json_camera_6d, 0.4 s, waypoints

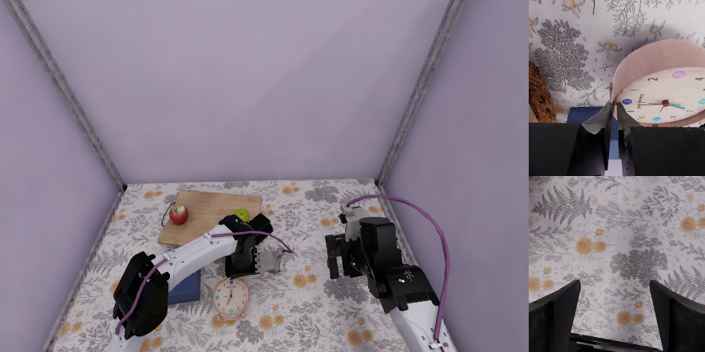R 209 216 699, -14 -2 99, 98 -15 13, 76. L -97 311 829, 1 70 71, 7 71 -70, 5. Camera 885, -1 -71 -71
{"right": {"position": [0.209, 0.216, 0.699], "rotation": [-0.145, -0.989, -0.041, 0.980, -0.149, 0.133], "gripper": 0.076}, "left": {"position": [-0.097, 0.311, 0.829], "rotation": [0.998, -0.058, 0.038, 0.068, 0.707, -0.704], "gripper": 0.005}}

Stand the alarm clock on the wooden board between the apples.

{"right": {"position": [0.209, 0.216, 0.699], "rotation": [-0.143, -0.989, -0.040, 0.980, -0.148, 0.133], "gripper": 0.076}, "left": {"position": [-0.105, 0.301, 0.811], "rotation": [0.998, -0.040, 0.055, 0.067, 0.694, -0.717], "gripper": 0.000}}
